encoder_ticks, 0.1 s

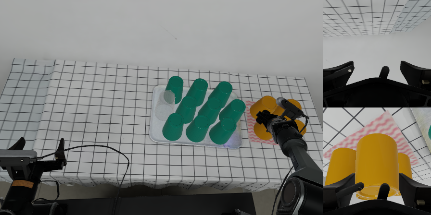R joints -18 89 -48 -33 20 48, 347 -456 99, 46 -38 -80, 63 78 0, 72. L joints 1 11 -14 -3 26 2, 185 310 214, 94 9 -34, -7 100 7, 99. Camera 5 10 838, 45 -5 -89, 4 -100 8
1846,3059,1507,1671,2273,2597,72,2058,2175,1885,2017,2339,2075,99

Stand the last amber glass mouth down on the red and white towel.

1844,3099,1523,1589,2229,2685,31,2068,2173,1888,2016,2317,2079,100
